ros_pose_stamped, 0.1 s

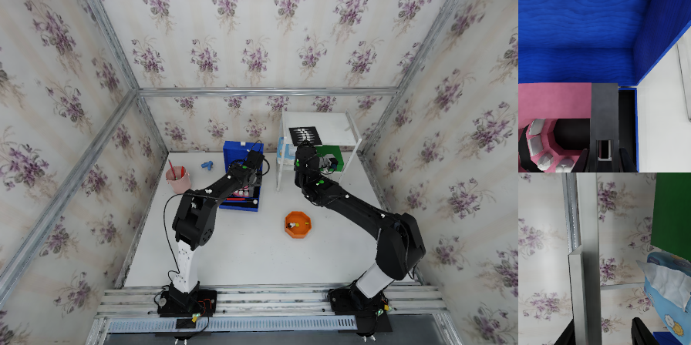R 467 -129 320, 97 -20 -12, -12 3 -99, 41. L 475 82 108, 57 -6 -82, -11 -99 0, 21. Camera -119 65 882, 63 -2 -77, -1 -100 1
right_pose: {position: {x: 0.4667, y: -0.1293, z: 0.3201}, orientation: {x: -0.473, y: 0.582, z: -0.513, w: 0.418}}
right_gripper: {position: 0.0410}
left_pose: {position: {x: 0.4748, y: 0.0818, z: 0.1081}, orientation: {x: 0.953, y: -0.050, z: 0.298, w: 0.017}}
left_gripper: {position: 0.0212}

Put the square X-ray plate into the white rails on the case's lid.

right_pose: {position: {x: 0.4590, y: -0.1283, z: 0.3085}, orientation: {x: -0.483, y: 0.588, z: -0.507, w: 0.406}}
right_gripper: {position: 0.0403}
left_gripper: {position: 0.0000}
